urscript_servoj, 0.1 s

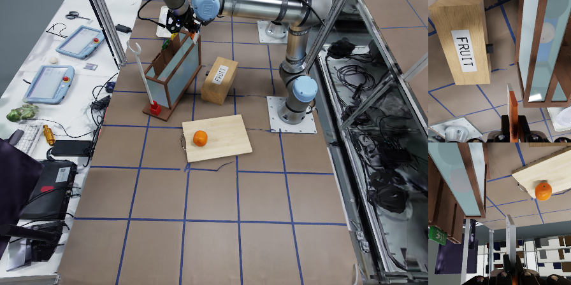R joints 112 -75 98 -162 -52 -209, 533 167 368, 31 80 -52, -93 36 -1, 7. L joints -80 -104 -66 -117 64 -53, 550 213 397, -19 -49 -85, 93 -36 1, 13. Camera 457 1128 1017, -2 -49 -87, -100 -2 4
servoj([1.9603, -1.3104, 1.7127, -2.8229, -0.9067, -3.6560]) # right
rq_move(236) # right
servoj([-1.3972, -1.8122, -1.1499, -2.0491, 1.1110, -0.9288]) # left
rq_move(217) # left

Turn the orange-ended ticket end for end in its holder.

servoj([1.9603, -1.3104, 1.7127, -2.8231, -0.9074, -3.6570]) # right
rq_move(255) # right
servoj([-1.3987, -1.8062, -1.1586, -2.0407, 1.1101, -0.9302]) # left
rq_move(255) # left
